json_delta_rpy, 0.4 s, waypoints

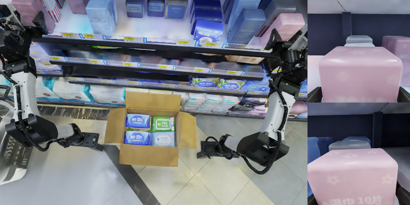R 393 -514 489, 98 0 17, 1 -100 -2, 93. L 401 507 494, 98 0 17, 0 -100 1, 93. Camera -149 -21 966, 39 1 -92, 7 -100 2

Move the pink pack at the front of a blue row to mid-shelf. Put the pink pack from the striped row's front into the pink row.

{"right": {"position": {"x": 17.8, "y": -0.2, "z": 1.1}, "rotation": {"roll": 0.0, "pitch": -0.2, "yaw": -0.3}, "grip": 1.00}, "left": {"position": {"x": 18.2, "y": 0.9, "z": 0.8}, "rotation": {"roll": 0.0, "pitch": -0.2, "yaw": 0.4}}}
